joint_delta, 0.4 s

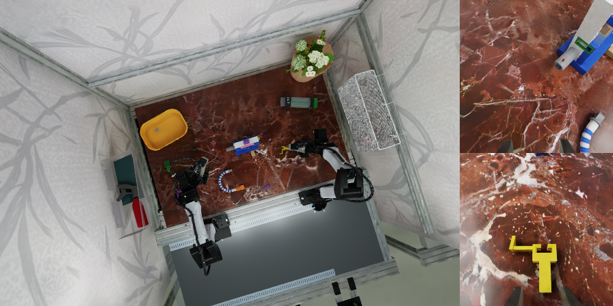R joints -11 97 41 -26 -45 -79, 281 -236 29, 21 68 -70, 95 -31 -1, 31. L joints 6 76 46 -27 38 36, 318 236 142, 49 -56 -67, -69 -72 10, 35. Camera 285 116 1378, 5 -1 -100, -27 -96 0

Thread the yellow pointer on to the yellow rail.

R527514492548512528501 L500500500500500500501
